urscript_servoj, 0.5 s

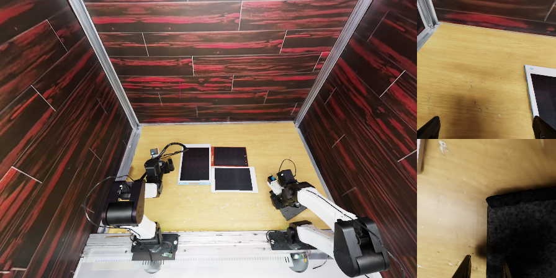R joints 8 64 25 -42 -1 -10, 167 -277 21, 14 4 -99, 31 -95 1, 34. L joints 2 90 23 43 -3 -6, 388 324 88, 90 8 -43, 12 -99 7, 95. Camera -123 62 901, 63 0 -78, -1 -100 -1
servoj([0.1309, 1.1207, 0.4388, -0.7333, -0.0257, -0.1761]) # right
rq_move(164) # right
servoj([0.0275, 1.5726, 0.3962, 0.7496, -0.0505, -0.1008]) # left
rq_move(0) # left

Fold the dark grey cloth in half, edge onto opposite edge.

servoj([0.1297, 1.1250, 0.4454, -0.7448, -0.0237, -0.1844]) # right
rq_move(255) # right
